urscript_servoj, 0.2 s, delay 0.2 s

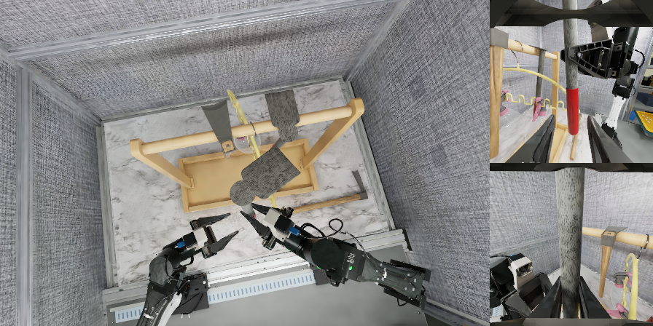R joints 60 70 91 -18 13 2, 216 6 532, 67 74 5, 74 -67 -5, 22. L joints -31 51 48 21 41 -17, 192 56 439, 27 -94 23, -96 -25 8, 47. Camera 179 16 1168, 22 -4 -97, -18 -98 0
servoj([1.0525, 1.2139, 1.5822, -0.3114, 0.2214, 0.0399]) # right
rq_move(195) # right
servoj([-0.5441, 0.8909, 0.8334, 0.3621, 0.7218, -0.2907]) # left
rq_move(124) # left

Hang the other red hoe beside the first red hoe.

servoj([1.0565, 1.2134, 1.5802, -0.2360, 0.2261, 0.0457]) # right
rq_move(255) # right
rq_move(122) # left
